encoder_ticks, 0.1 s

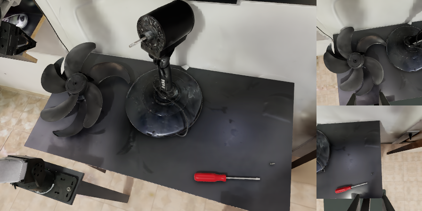R joints -14 79 94 -81 -5 -9, 287 -362 386, 43 0 -90, -6 -100 -2, 26. L joints 7 75 94 -77 6 13, 294 327 409, 54 -4 -84, -12 -99 -3, 26. Camera 31 -144 781, 39 24 -89, 27 -95 -14
1893,2950,3122,1130,1990,1951,26,2123,2906,3116,1175,2117,2191,26

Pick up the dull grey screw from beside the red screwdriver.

1890,2975,3054,1179,1998,2066,22,2030,2862,3031,1281,2065,2240,23
